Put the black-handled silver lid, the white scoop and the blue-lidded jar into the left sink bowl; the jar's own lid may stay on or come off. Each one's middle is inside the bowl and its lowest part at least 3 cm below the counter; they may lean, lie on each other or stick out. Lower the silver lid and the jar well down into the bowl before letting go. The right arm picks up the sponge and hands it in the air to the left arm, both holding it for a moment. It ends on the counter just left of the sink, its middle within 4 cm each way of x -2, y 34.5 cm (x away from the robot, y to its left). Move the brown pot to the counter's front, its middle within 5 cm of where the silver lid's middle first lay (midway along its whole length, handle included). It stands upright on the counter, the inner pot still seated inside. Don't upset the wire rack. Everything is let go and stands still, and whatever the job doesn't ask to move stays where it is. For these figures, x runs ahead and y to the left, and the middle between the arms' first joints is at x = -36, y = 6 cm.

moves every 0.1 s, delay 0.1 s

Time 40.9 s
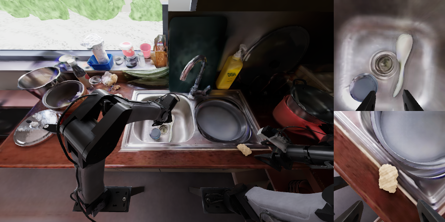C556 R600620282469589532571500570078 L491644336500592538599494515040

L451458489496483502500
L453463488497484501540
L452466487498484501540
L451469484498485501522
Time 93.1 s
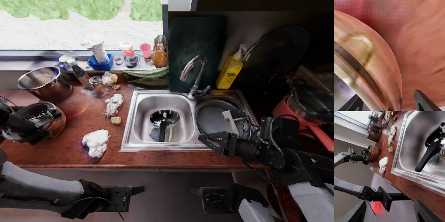C556 R530588285416536540547585523070 L356621301480597515576525440071

L509505493497500496500
L506503496498500498500
L503502498
L502502498
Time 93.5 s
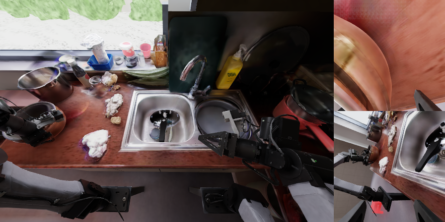C556 R530588285416536540547585523070 L358622299483598512577521439071

L501502499
L501501499
L501500500
L503485498
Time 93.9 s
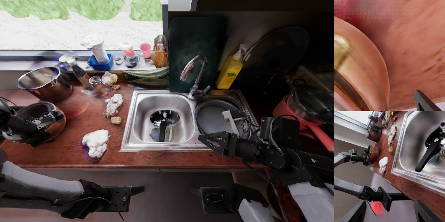C556 R530588285416536540547585523070 L358622299484598512577520439071

L505471497
L507447495502500501500
L507422495504500505500
L504430498505500506500
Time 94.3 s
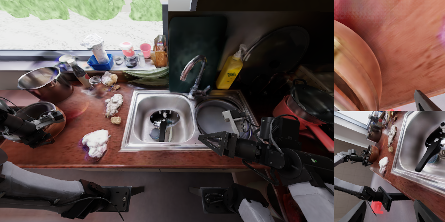C556 R530588285416536540547585523070 L361618297487599509578516439071

L507436496505501506500
L509447493504500504500
L508455494503500504500
L505456496505500505500
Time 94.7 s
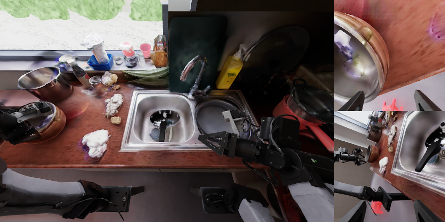C556 R530588285416536540547585523070 L362601296483598512577521439071

L503465498505500505500
L501473499504500504500
L500479502504501504500
L499480503504501504500
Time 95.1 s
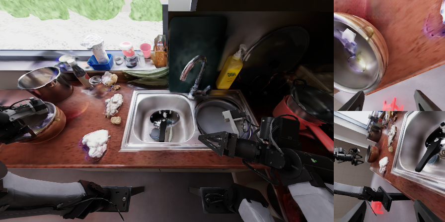C556 R530588285416536540547585523070 L364597295483598512577521439071

L498480503504500505500
L497480503505500505500
L497482503504500505500
L498487502503500503500
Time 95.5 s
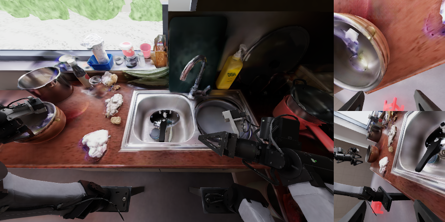C556 R530588285416536540547585523070 L363594295480597515576525440071

L499494502
hold
L501502501
L501502501
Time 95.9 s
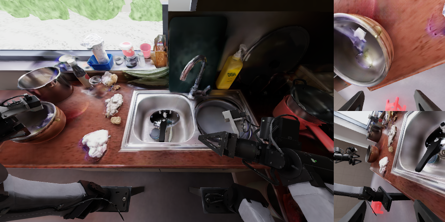C556 R530588285416536540547585523070 L363592296479596516575527440071

L501502501
L500502500
L500502500
L501502500
L501502501
L501502501
L500502500
hold
hold
L501502501
L501502500
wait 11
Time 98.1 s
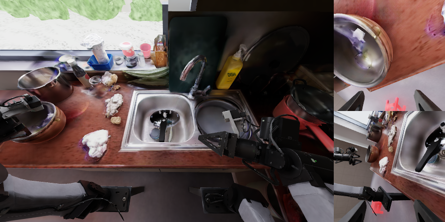C556 R530588285416536540547585523070 L363592296479596516575526440071

hold
hold
hold
hold
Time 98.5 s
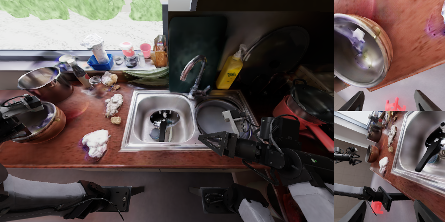C556 R530588285416536540547585523070 L363592296479596516575526440071

done
